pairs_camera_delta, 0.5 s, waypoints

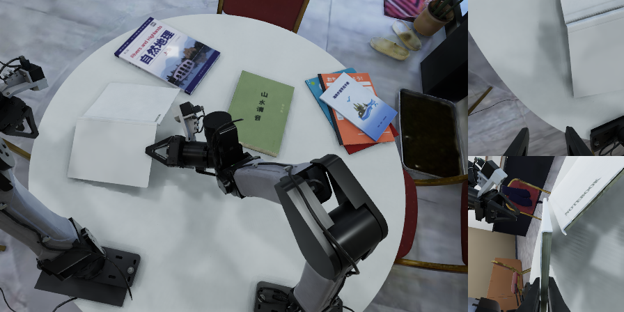R -187 -13 668, -97 -9 24, 23 10 97, 8. L -448 -56 626, 10 46 88, 90 34 -28, 39. Camera 717, 15 -40 -90

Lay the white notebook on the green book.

R: position x=-1 y=-9 z=-7 rotation rx=+1.6 ry=-1.3 rz=+0.9 grip=-8 | L: position x=+0 y=+0 z=+0 grip=+1
